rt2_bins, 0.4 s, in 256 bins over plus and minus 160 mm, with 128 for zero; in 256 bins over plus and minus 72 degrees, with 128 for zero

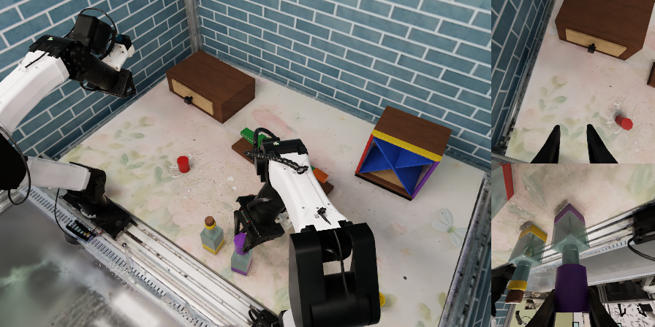R 98 -108 144, -41 22 -88, -49 -87 1, 33. L 250 372 226, 55 15 -82, 25 -97 -1, 30. Camera -164 -296 817, 51 35 -78, 57 -82 0

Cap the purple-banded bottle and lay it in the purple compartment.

0 127 130 120 131 129 127 216 128 128 128 128 128 128 173
